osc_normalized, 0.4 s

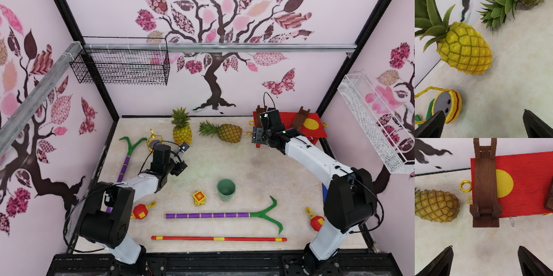R 467 -192 184, 70 -9 -70, -13 -99 0, 76. L 427 203 93, 82 -17 -55, -48 -71 -51, 92. Camera -118 65 880, 63 -1 -77, -1 -100 0

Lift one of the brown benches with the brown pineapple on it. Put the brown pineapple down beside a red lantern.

[-0.006, 0.014, -0.038, 0.005, 0.018, 0.013, -0.65, 0.064, -0.227, 0.048, 0.302, -0.004, -0.329, -1.00]
